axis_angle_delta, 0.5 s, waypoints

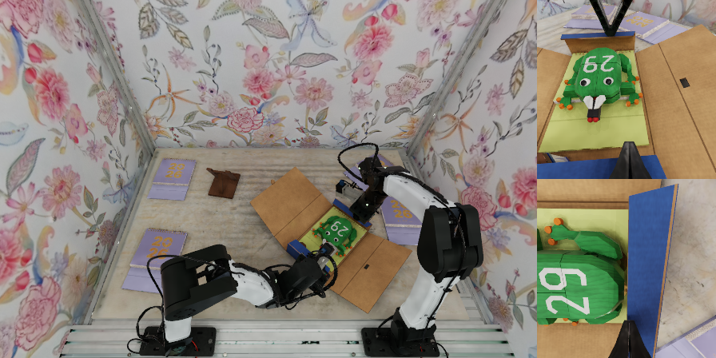R 361 -243 77, 9 10 -99, 71 -70 0, 0. L 203 -112 70, 59 -67 -46, -75 -66 -1, 0. Camera -136 65 878, 64 -1 -77, 0 -100 1

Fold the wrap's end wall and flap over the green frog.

right position: -0.3 -0.2 -1.2; rotation: 0.87 0.36 -0.34 0.3
left position: -0.2 0.2 -0.4; rotation: 0.83 0.50 -0.24 1.7
